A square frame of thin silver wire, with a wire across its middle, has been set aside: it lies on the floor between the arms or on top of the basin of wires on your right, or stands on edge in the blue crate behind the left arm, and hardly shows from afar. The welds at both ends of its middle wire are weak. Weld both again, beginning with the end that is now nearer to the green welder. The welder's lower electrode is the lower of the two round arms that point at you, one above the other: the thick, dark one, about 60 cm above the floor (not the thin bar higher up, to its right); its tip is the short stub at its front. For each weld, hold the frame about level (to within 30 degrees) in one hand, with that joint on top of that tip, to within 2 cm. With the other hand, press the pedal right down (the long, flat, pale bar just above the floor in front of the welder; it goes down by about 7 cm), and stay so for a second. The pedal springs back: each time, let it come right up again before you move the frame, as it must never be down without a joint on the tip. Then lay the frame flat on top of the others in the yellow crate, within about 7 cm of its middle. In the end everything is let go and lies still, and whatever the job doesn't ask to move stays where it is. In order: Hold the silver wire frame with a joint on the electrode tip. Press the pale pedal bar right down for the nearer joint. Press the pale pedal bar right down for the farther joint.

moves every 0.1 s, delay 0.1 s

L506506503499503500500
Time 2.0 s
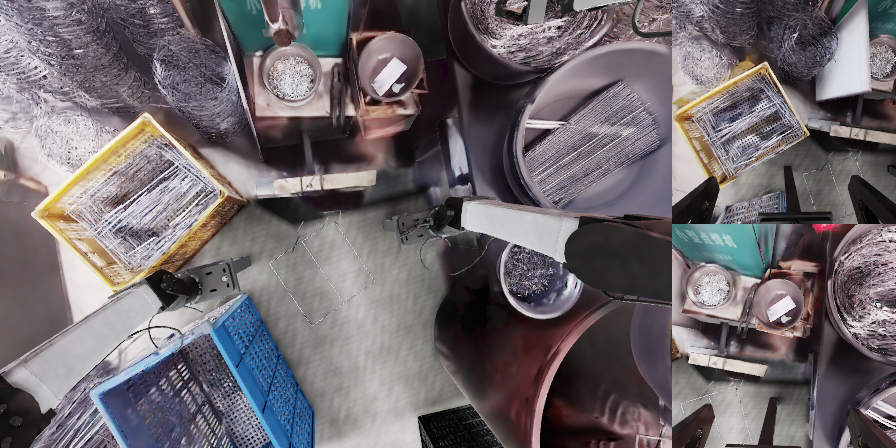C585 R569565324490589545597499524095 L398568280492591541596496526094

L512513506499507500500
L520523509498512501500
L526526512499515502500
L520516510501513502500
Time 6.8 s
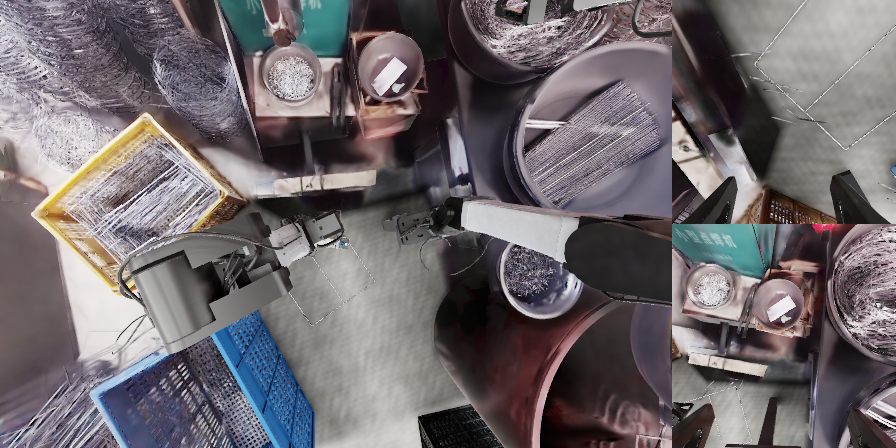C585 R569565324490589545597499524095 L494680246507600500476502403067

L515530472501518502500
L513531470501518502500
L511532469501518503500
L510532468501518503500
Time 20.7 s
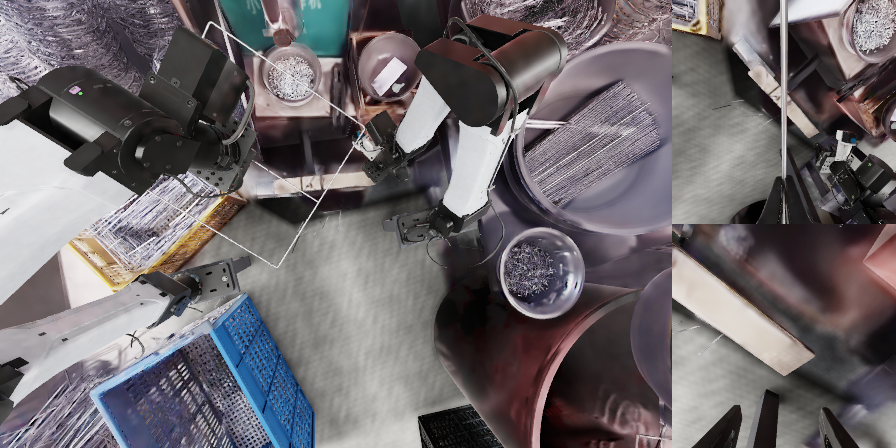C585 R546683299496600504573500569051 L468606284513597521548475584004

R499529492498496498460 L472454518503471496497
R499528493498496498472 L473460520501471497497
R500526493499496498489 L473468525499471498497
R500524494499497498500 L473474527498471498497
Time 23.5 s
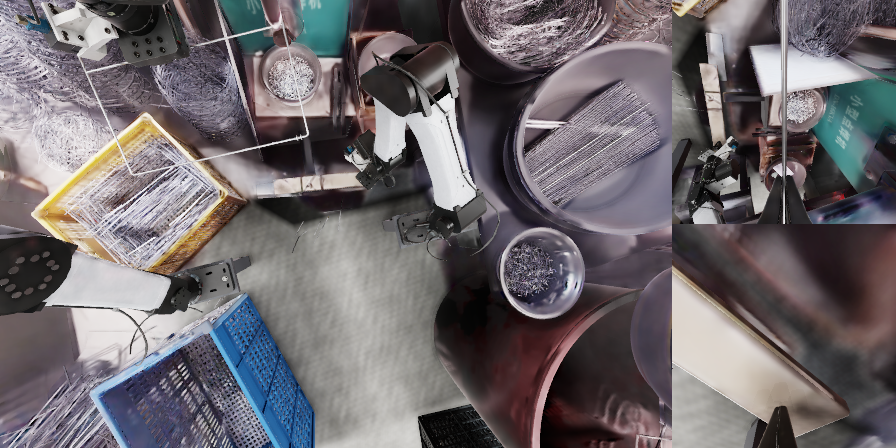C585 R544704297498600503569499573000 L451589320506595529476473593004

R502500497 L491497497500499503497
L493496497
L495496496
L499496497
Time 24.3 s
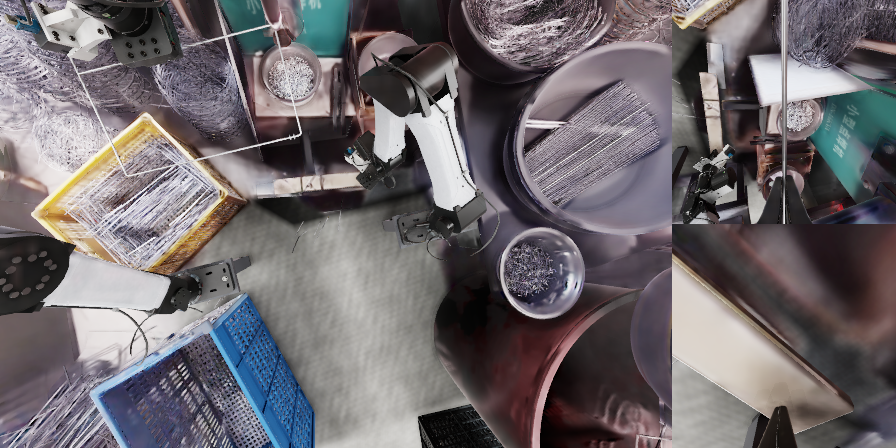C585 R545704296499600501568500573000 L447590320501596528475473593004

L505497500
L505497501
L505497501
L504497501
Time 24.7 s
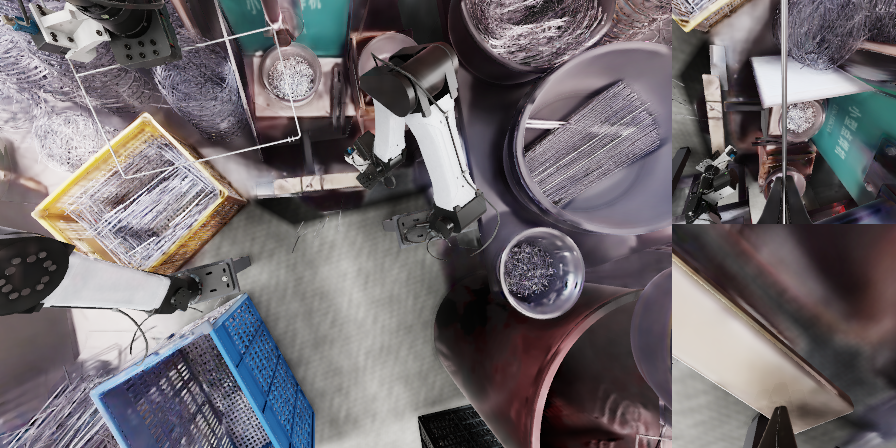C585 R545704296499600501568500573000 L447590319501596528475473593004

L504498501
L503499501
L503499502
L502499502
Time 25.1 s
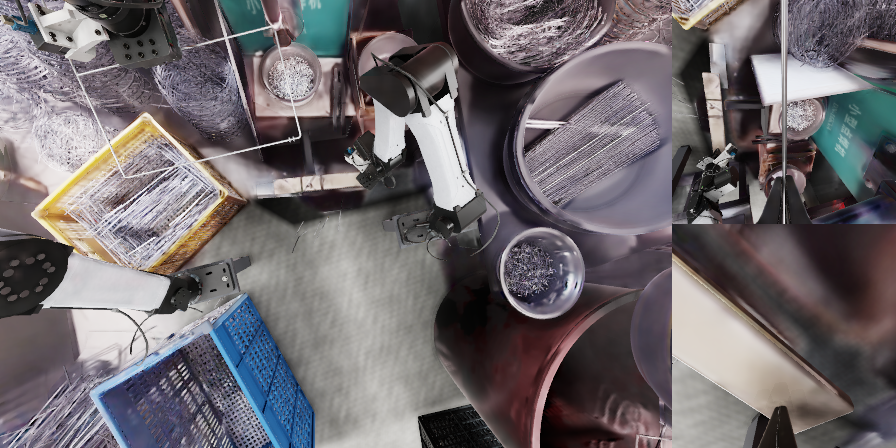C585 R545704296499600501568500573000 L447589319502596528475473593004

L501499502
L500499502
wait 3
R500502501 L502500503
R500503501 L504501505
R500505501 L504502506
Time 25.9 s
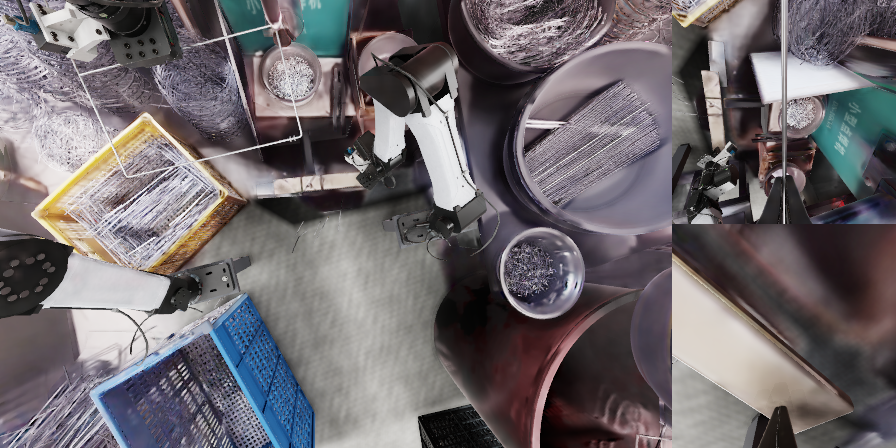C585 R545704296499600501568500573000 L448589319503596529475473593004

R500506500 L504504507
R500506500 L504507506
R499506501 L504508505
R498506502 L504509505
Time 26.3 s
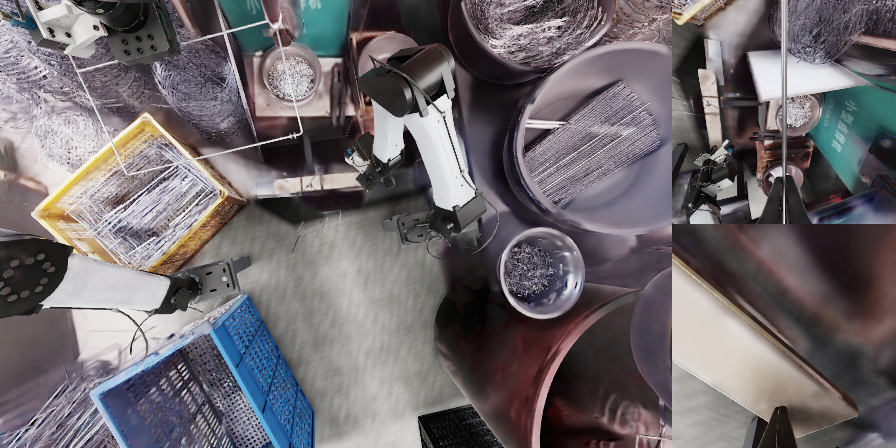C585 R545706296500600501568500573000 L448588320503595530475471593004

R498506503 L504509505
R498510502 L503509504
R499515502 L503509504
R500523500 L503509504
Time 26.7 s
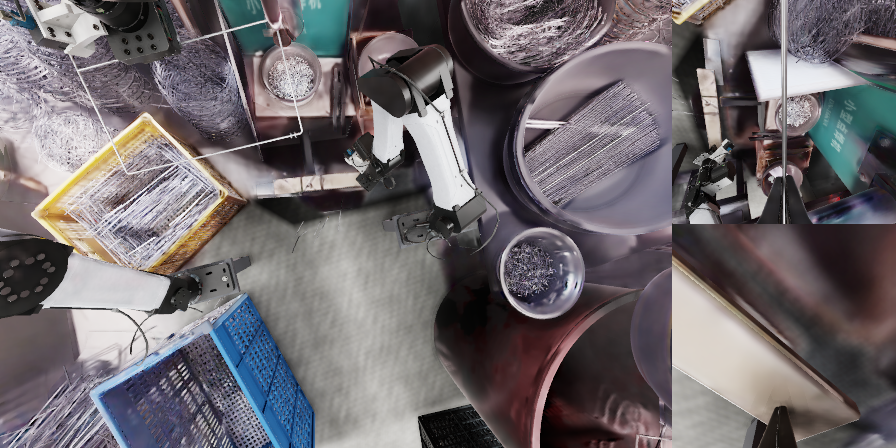C585 R545706296500600501568500573000 L448588320503595531475471593004

R500529500 L503508504
R500533500 L502506502
R500533501
R500525501
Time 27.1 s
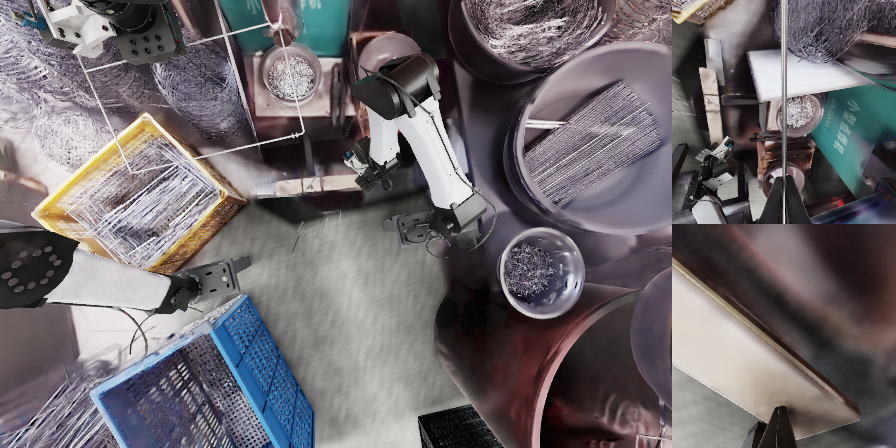C585 R546713295500600500568500573000 L449590321503596529476472593004

R499522501
R499520501
R499518501
R499518500
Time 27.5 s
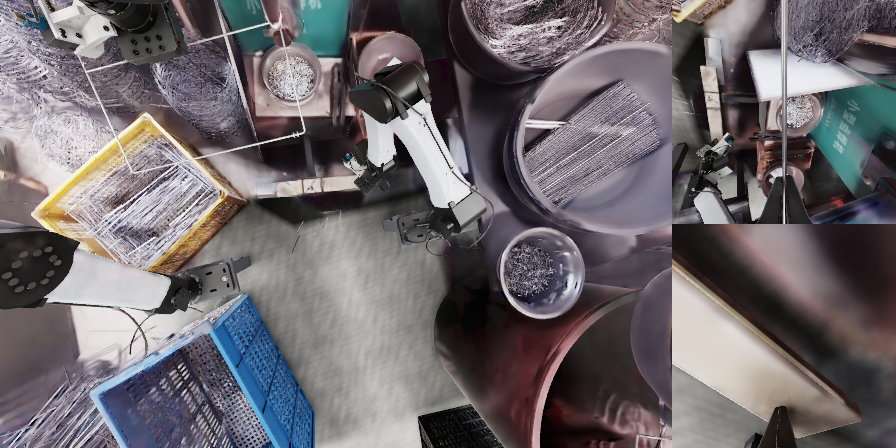C585 R546718295501600500568499573000 L449590321503596529475472593004

R499516500
R499514500
R500513500
R500512499
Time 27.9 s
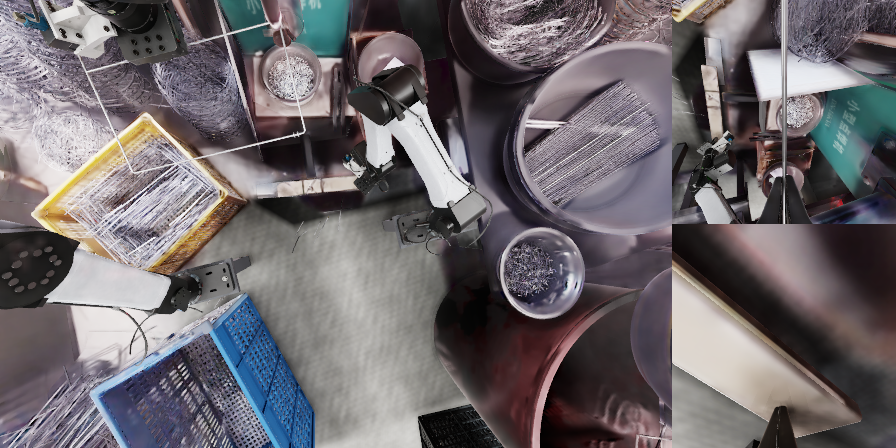C585 R546721295501600501568499573000 L449590321503596529475472593004

R499512500
R499512500
R499511500
R499511500
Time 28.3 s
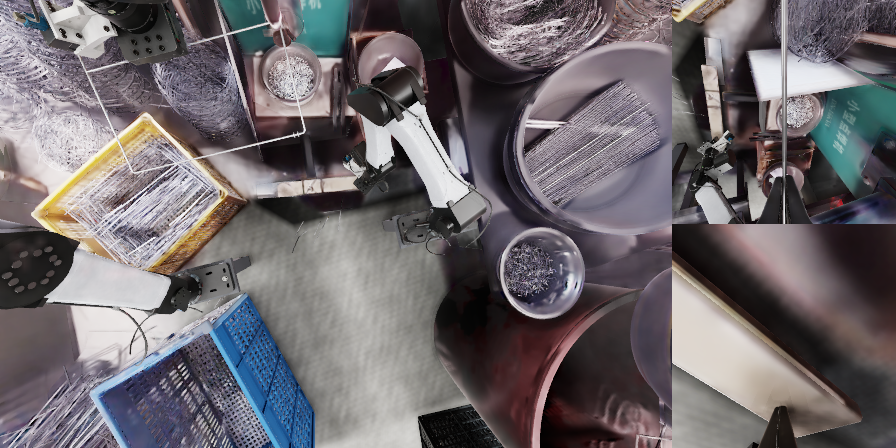C585 R546722295501600501568499573000 L449590321503596529475472593004

R499510500
R499511500
R499510499
R499511499
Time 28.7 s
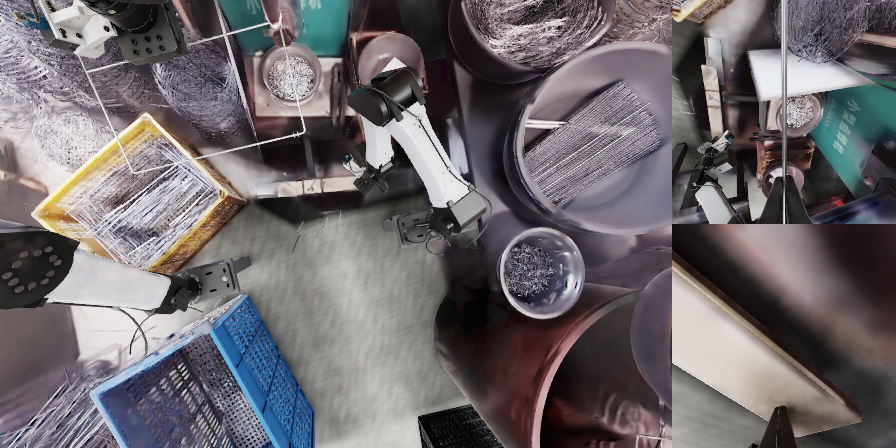C585 R546722295501600501568499573000 L449590321503596529475472593004

R499510499
R499511499
R499511499
R499511499
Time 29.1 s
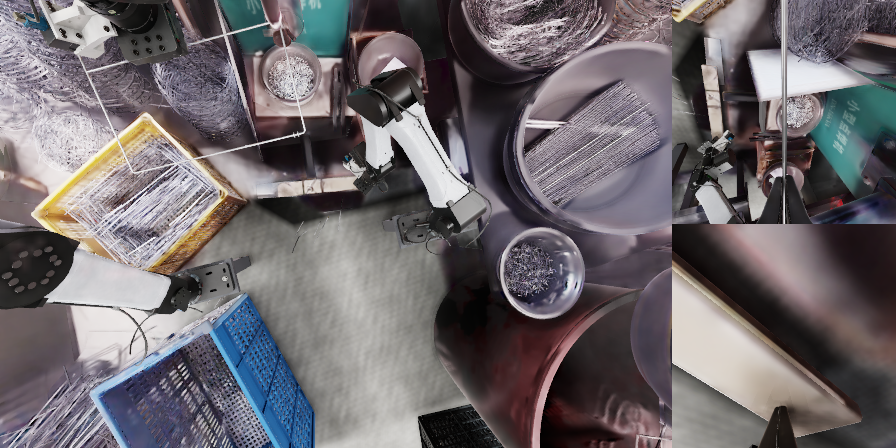C585 R546723295501600501568499573000 L449590321503596529475472593004

R499511499
R499510499
R499511499
R499511499
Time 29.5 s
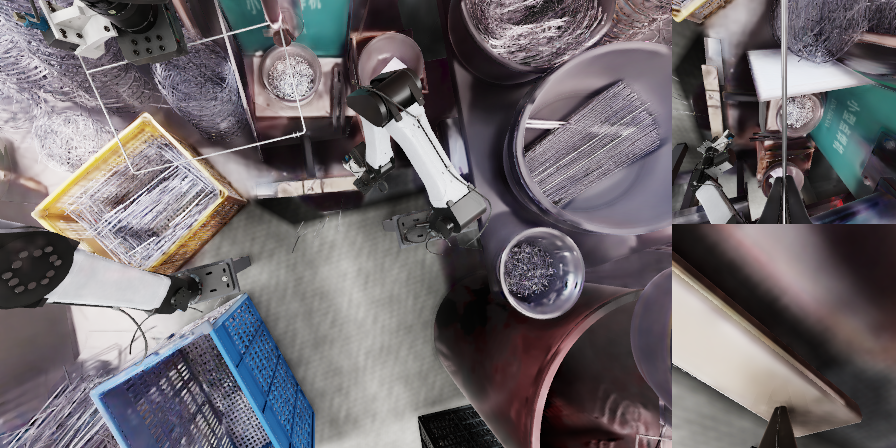C585 R546723296501600501568499573000 L449590321503596529475472593004

R499511499
R499511499
R499511499
R500511499
R500511499
R500511499
R499511498
R499511498
R499511499
R500511499
R499511499
R499511499
R499498499
R499485499
R498471500
R497459502
R497463503
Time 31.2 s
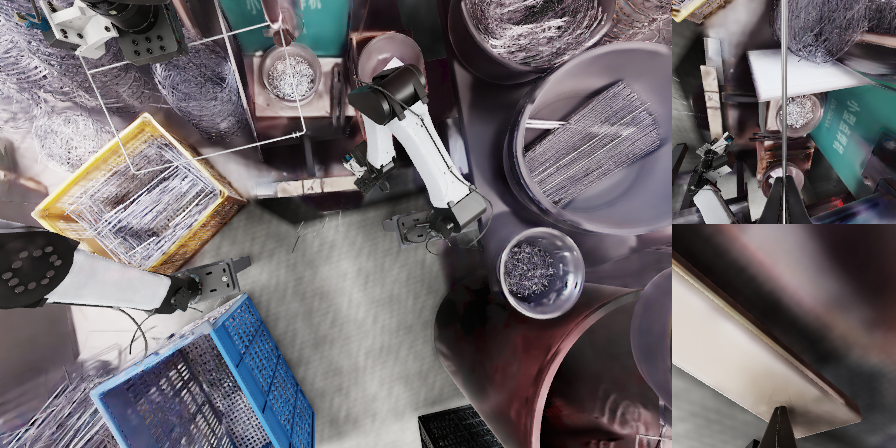C585 R546718295500600501568499573000 L449590321503596529475472593004

R498467503
R498469503
R498473503
R498475502
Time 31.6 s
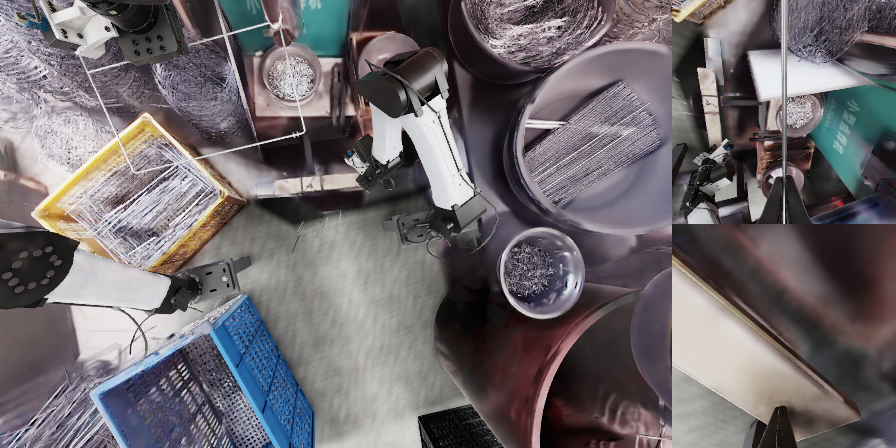C585 R545707296499600501568500573000 L449590321503596529475472593004

R499485502
R499491501
R499494502 L500492499
R498495503 L501485497
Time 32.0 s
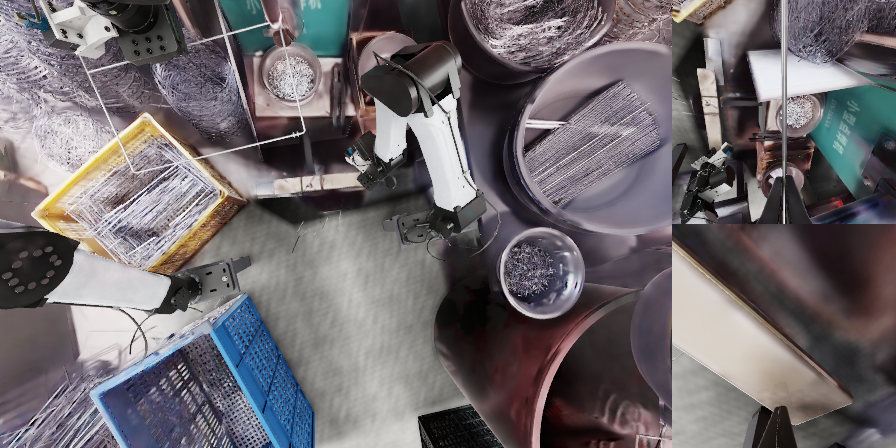C585 R546703295500600501568500573000 L449590321503596529475472593004

R497495504 L508485484501508500497
R497495504 L516487472502516499497
R497496505 L523488461503523498497
R498497504 L526485460504526498497
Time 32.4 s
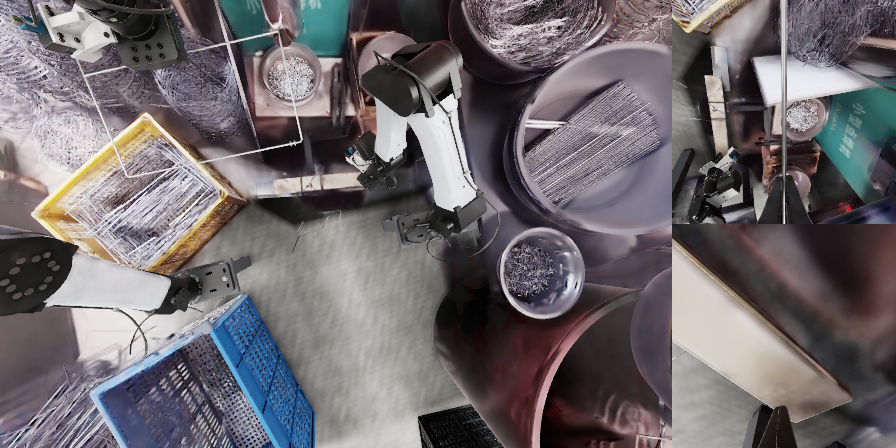C585 R545702295500600501568500573000 L449591317501597526481475595004

R499499502 L524482471506523496497
L518481487508531498497
L514482497508541502497
L512483501509556507497
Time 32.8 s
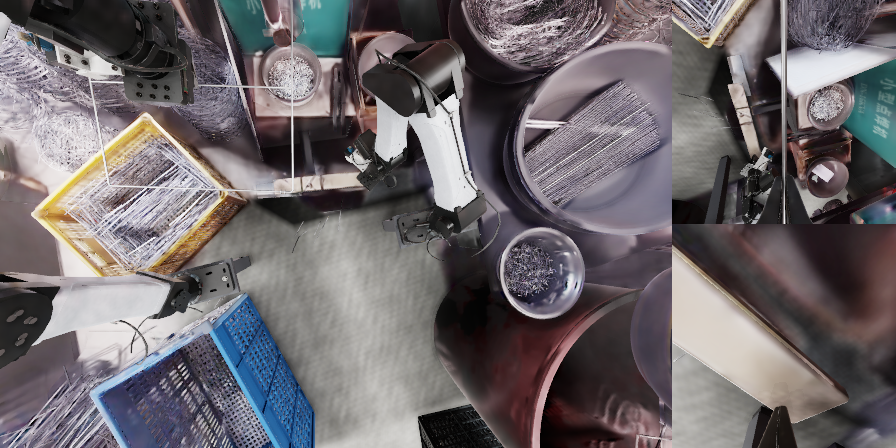C585 R545702296499600501568500573000 L453591306502597524505476597004

L512484502509567511497
L512484501509574513497
L512484501509577514497
L512483501509579515497
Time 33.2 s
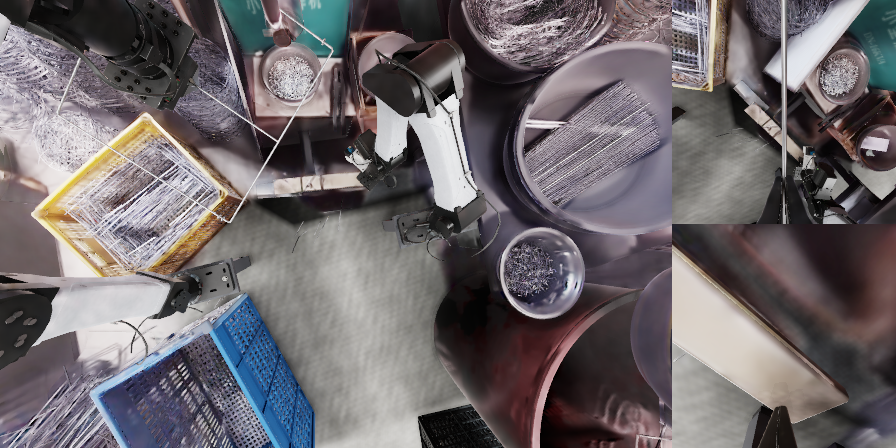C585 R545702296499600501568500573000 L452591306503597523561480577004

L512483501509580515497
L511484501509581515497
L511484500509582516497
L511484499509582516497
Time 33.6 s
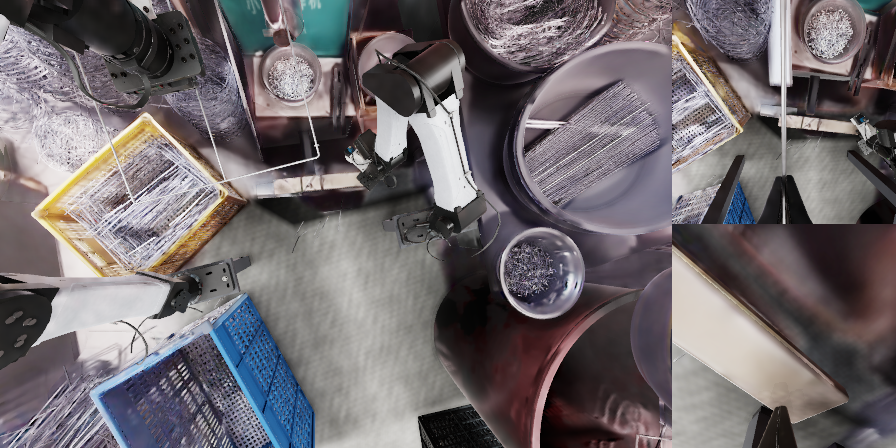C585 R545702296499600501568500573000 L451591306502597523599494516004

L511484499508582516497
L511484499508574514497
L510485498507568512497
L508485504506555509497
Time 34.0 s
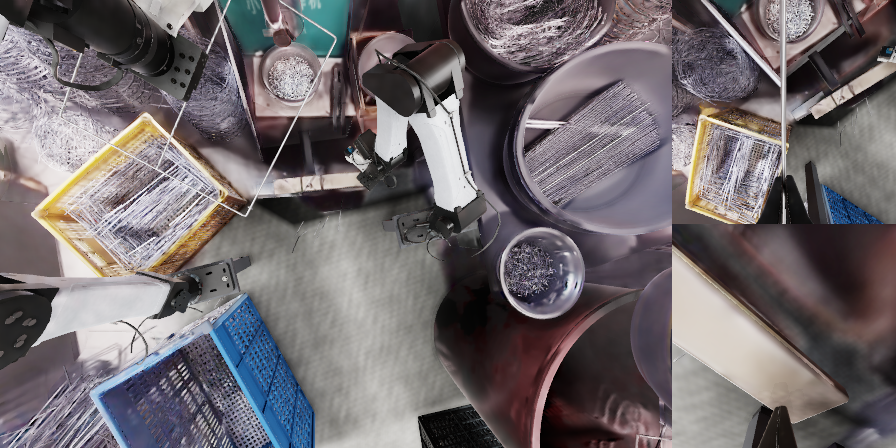C585 R545702296499600501568500573000 L451590308501597524584512447004

L506485510505544505497
L507485512505530501497
R500501500 L508490513505519498497
R500503500 L507495509504512495497
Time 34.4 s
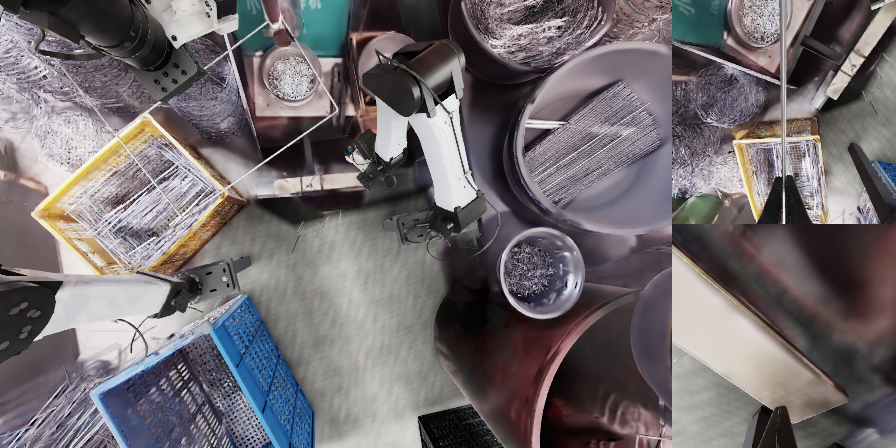C585 R545702296499600501568500573000 L450589309500597524556520419004

R500503500 L508496508504508494497
R500504500 L507499507503505494497
R500505500 L507501506503504493497
R500506500 L507502504503504493497
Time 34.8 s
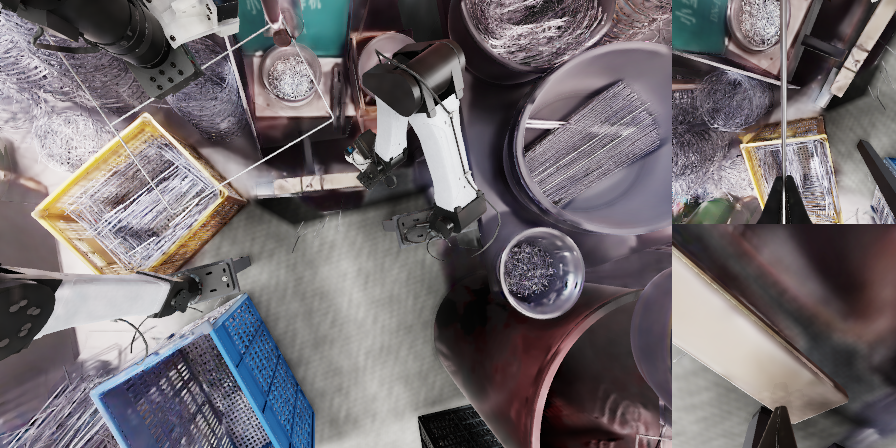C585 R545702296499600502568500573000 L450590311500597525551521416004

R500507499 L506502503502503493497
R501508497 L504500501503503494497
R502508496 L504496500502503494497
R503508495 L504494499502503494497
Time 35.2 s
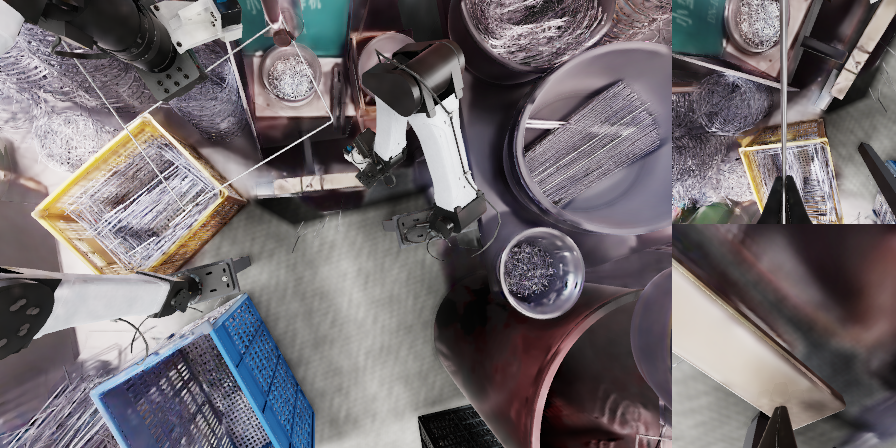C585 R544702297498600503568499573000 L450593312501597525550521416004

R503507495 L504491498502503494497
R503506495 L505491498502503494497
R503506495 L505491498502502494497
R503506495 L505491498502502494497
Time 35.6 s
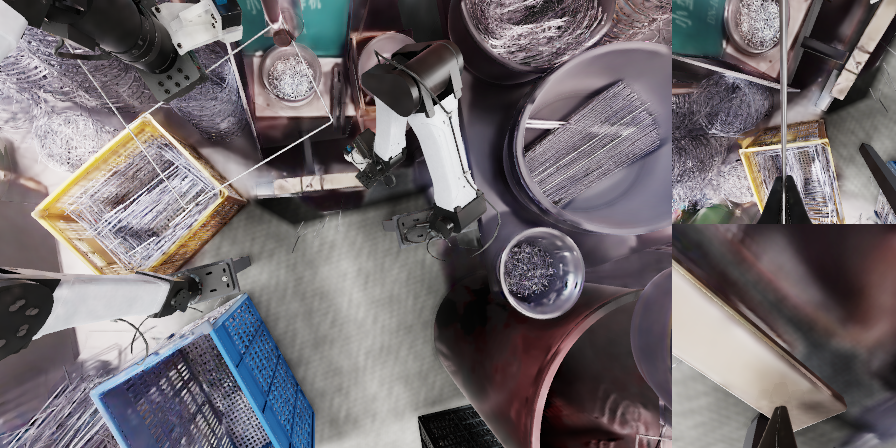C585 R544703297498600503568499573000 L450594312502597525550521416004

R503505495 L504491498502502495497
R501502498 L504490499503502495497
L505490501503501496497
L505492502503501497497
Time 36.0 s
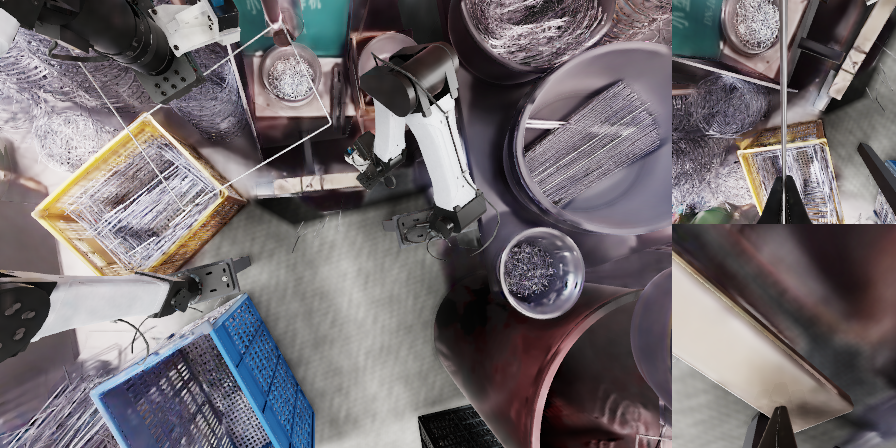C585 R545704296499600501568500573000 L449593311504597524549519415004

L504495503502500498497
L503497504
L502497504
L502497504
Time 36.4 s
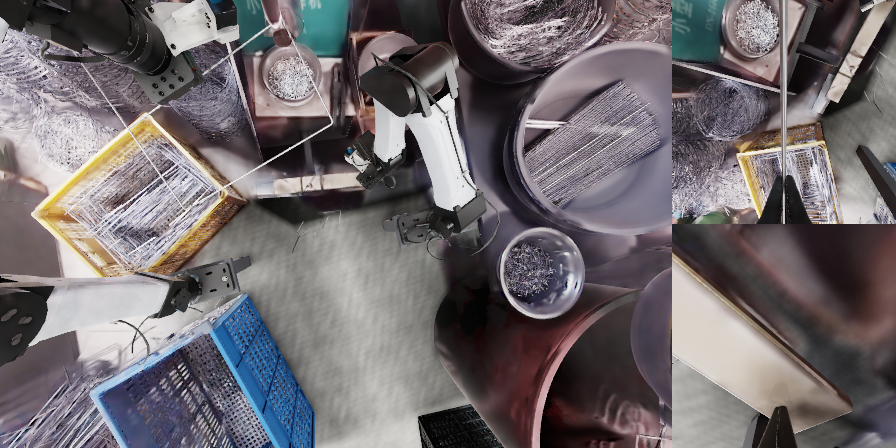C585 R545704296499600502568500573000 L450592310506597525549519415004

L502497504
L501497504
L501498503
L501499502
hold
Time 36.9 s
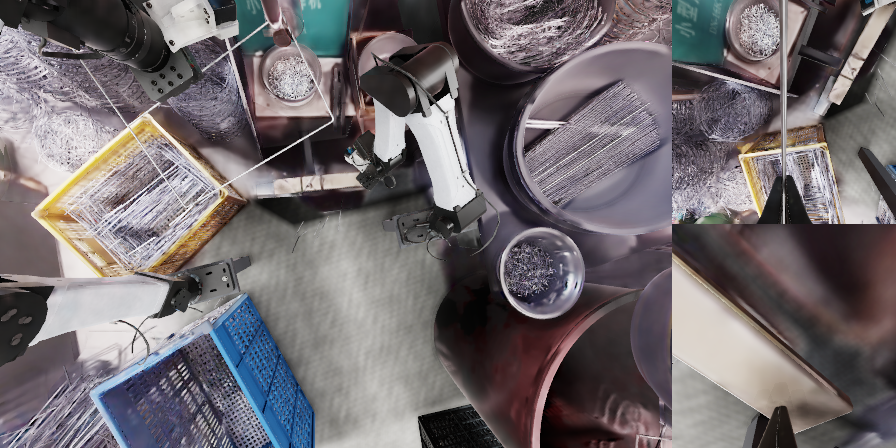C585 R545704296499600502568500573000 L450591311507596527549520415004

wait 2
L499502500
L499502500
L499502500
L499502500
L500502500
L498504501
L496506503
L496508503
L496511503
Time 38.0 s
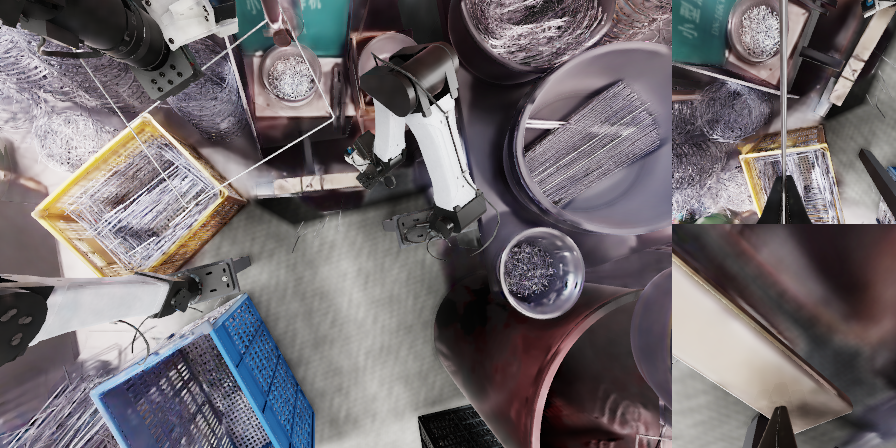C585 R545704296499600502568500573000 L450591312507596527550521416004

L496515502
L496515500
L497515499
L497514499
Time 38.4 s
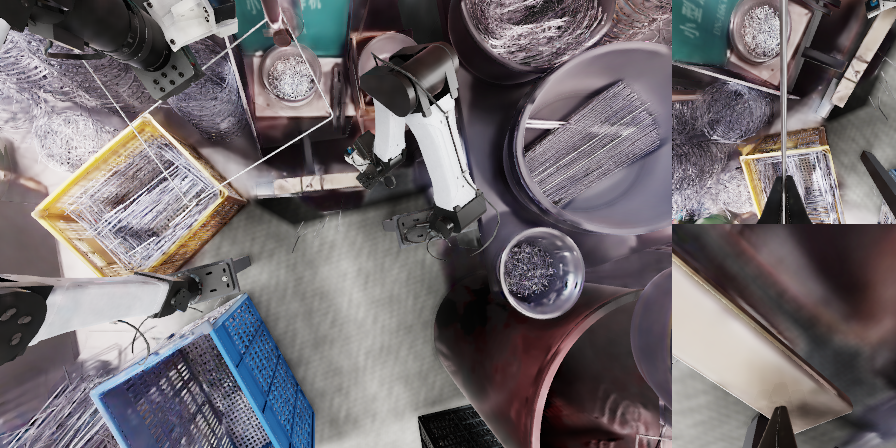C585 R545704296499600502568500573000 L450593313507596528550521416004

L497514499
L497512498
L497508499
L497507498
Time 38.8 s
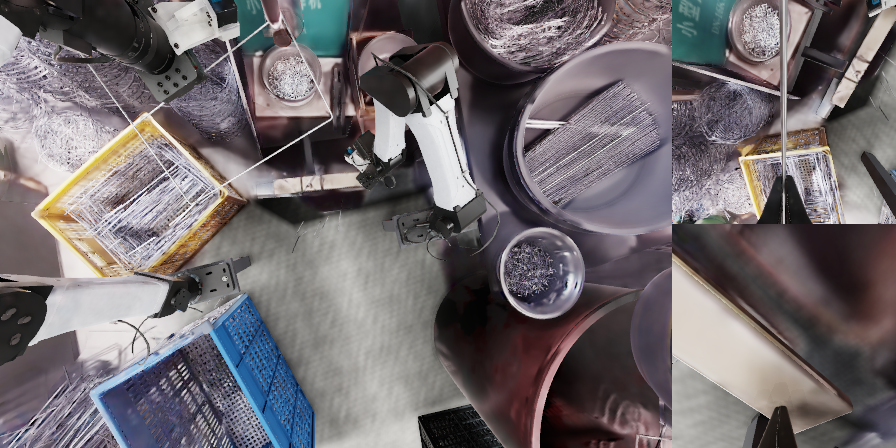C585 R545704296499600502568500573000 L450594313507596528550521416004

L497508498
L498507497
L499504498
hold
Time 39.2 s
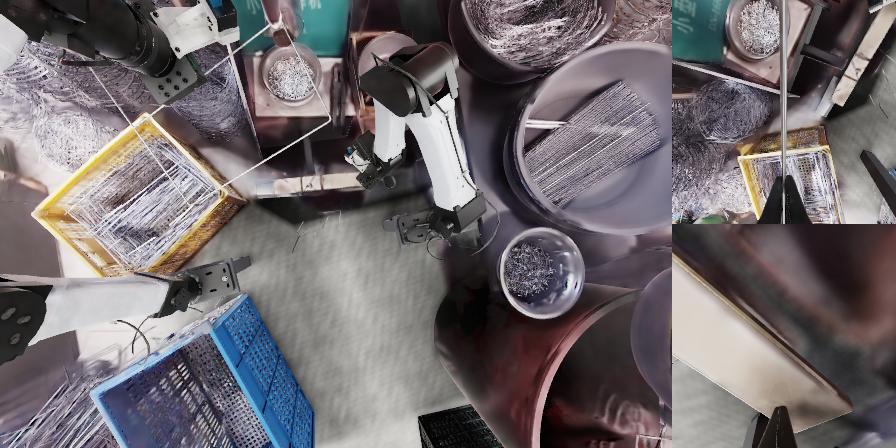C585 R545704296499600501568500573000 L449596313506596527550520416004

hold
hold
R500504500
R500507500
